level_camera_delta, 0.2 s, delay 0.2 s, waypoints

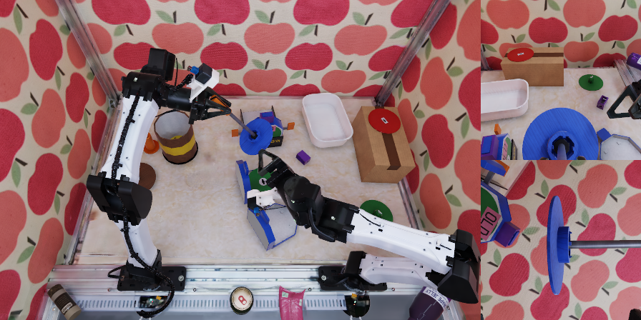R 94 673 397, -35 24 91, -57 -82 0, 93. L -31 570 498, 96 26 0, -1 1 -100, 20. Camera 963, 1 86 51, 100 -1 0

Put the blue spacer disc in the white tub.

R481507537501497501501 L500501500500500500480
